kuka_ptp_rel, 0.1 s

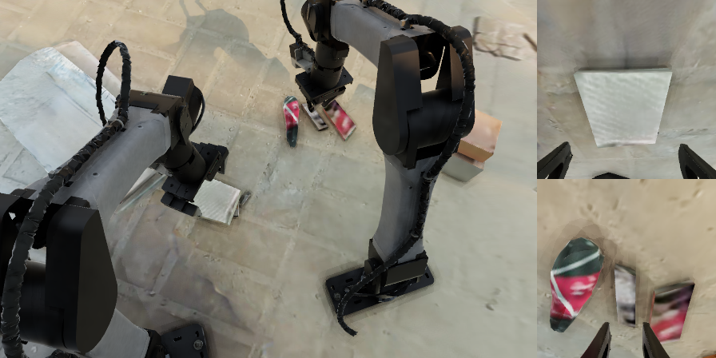R joints -3 120 93 -65 -1 -14, 386 -235 49, -4 3 -100, 19 -98 -3, 29. L joints -27 103 72 -61 14 -74, 255 42 65, -15 -19 -97, 73 -68 2, 93. Camera -2 15 697, 36 -13 -92, -31 -95 2

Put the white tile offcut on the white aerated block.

R: GRIP(30.1)
L: PTP_REL {A1 -0.24, A2 0.05, A3 0.16, A4 -0.33, A5 -0.37, A6 -0.35}
